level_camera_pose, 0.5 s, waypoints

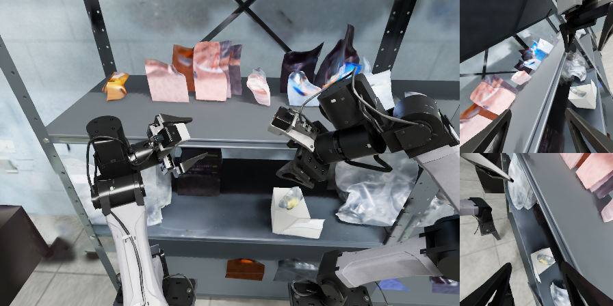R 121 344 458, -56 63 54, 40 -36 84, 76. L -80 322 504, 85 -2 53, 39 70 -60, 83. Camera 727, 0 58 81, 100 0 0
R530586364444563554540464584076 L480580376585498553539570440083

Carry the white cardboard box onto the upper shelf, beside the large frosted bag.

R543619366458578546538469587076 L497612373595492531514597482084
